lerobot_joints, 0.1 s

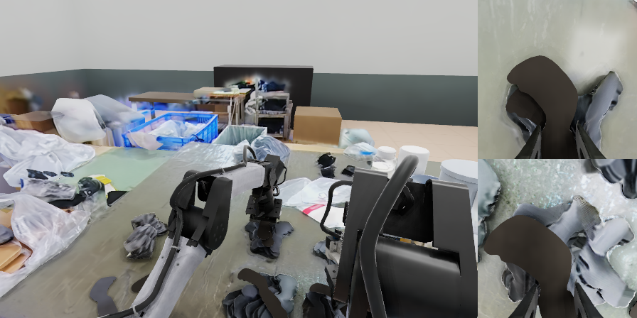R joints -11 94 60 -49 -7 -30, 304 -196 58, 16 10 -98, 35 -94 -4, 34. L joints -16 149 137 -53 -5 -13, 581 10 46, 44 -3 -90, -4 -100 1, 33. Camera -170 -83 560, 90 22 -37, 23 -97 0
{"right_j1.pos": -11.1, "right_j2.pos": 93.7, "right_j3.pos": 60.4, "right_j4.pos": -49.3, "right_j5.pos": -6.9, "right_j6.pos": -30.4, "right_grip.pos": 37, "left_j1.pos": -16.2, "left_j2.pos": 148.6, "left_j3.pos": 136.7, "left_j4.pos": -53.2, "left_j5.pos": -4.8, "left_j6.pos": -12.8, "left_grip.pos": 36}

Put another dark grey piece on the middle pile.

{"right_j1.pos": -10.6, "right_j2.pos": 93.2, "right_j3.pos": 60.0, "right_j4.pos": -47.7, "right_j5.pos": -5.6, "right_j6.pos": -30.1, "right_grip.pos": 55, "left_j1.pos": -16.7, "left_j2.pos": 147.5, "left_j3.pos": 136.0, "left_j4.pos": -52.5, "left_j5.pos": -4.9, "left_j6.pos": -12.3, "left_grip.pos": 54}
